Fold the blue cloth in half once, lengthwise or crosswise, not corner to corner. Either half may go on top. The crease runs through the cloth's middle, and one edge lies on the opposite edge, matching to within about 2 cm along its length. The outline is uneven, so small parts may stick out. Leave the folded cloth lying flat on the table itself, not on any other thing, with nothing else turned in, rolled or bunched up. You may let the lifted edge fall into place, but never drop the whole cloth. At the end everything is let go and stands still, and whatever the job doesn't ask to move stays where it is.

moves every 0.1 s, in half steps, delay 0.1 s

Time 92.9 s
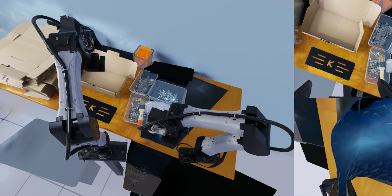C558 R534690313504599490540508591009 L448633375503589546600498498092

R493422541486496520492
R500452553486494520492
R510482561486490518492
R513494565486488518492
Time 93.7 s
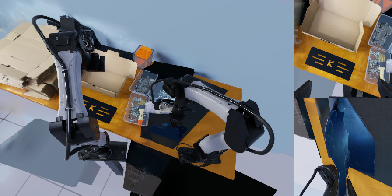C558 R541684330493595470544530585009 L448633375503589546600498498092

R503506551496486517492
R500508545498488517492
R499508541499492515492
R499512541499496513492
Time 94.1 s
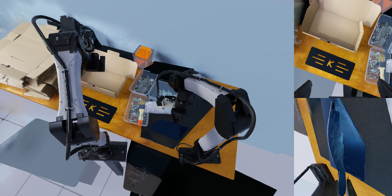C558 R544688336490592463539538584009 L448633375503589546600498498092

R497506533498496511492
R494506530500496510492
R492506527500498510492
R493506524500498510492
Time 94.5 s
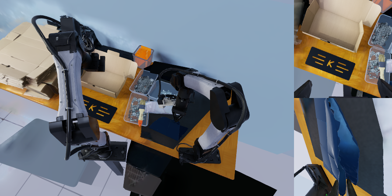C558 R545691340489591459537542583009 L448633375503589546600498498092

R493504522500500510492
R493504524500500508492
R493506522500500508492
R493502522502500508492
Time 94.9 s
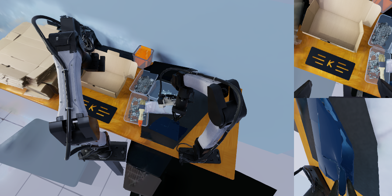C558 R545693341487589457536545582009 L448633375503589546600498498092

R492496520504500507492
R492494518504500507492
R492494518503500505492
R492494518505500505492
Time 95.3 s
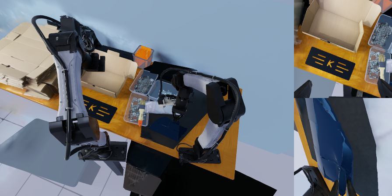C558 R545694341486589456535546581009 L448633375503589546600498498092

R492494518505500505492
R495492513503500505492
R496494509
R498498502
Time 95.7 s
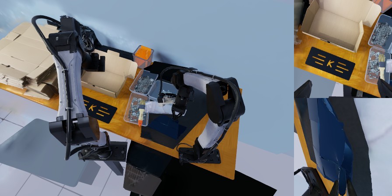C558 R544694343484589458534545582009 L448633375503589546600498498092

hold
hold
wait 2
R502500498500502498516
R502500498500502498516
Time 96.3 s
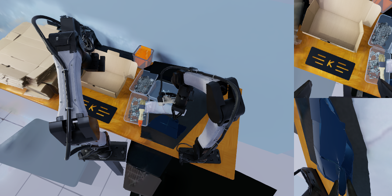C558 R544694344484589458534545583010 L448633375503589546600498498092

R502500498500500498512
hold
hold
hold
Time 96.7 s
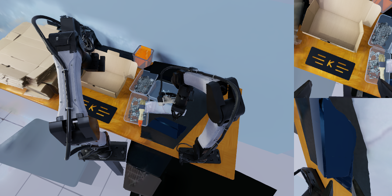C558 R544694344484589458534545583024 L448633375503589546600498498092

R500482500
R500464500
R497436503
R494418501506500501500
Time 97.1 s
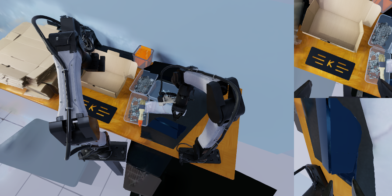C558 R544690342485588454534548581024 L448633375503589546600498498092

R492412500511500502500
R489414498513502503500
R489444498511500504500
R490470502509500502500
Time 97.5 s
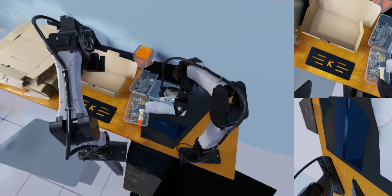C558 R544677342485588455535547581024 L448633375503589546600498498092

R492488500
R492490500
R492490500
R494490499
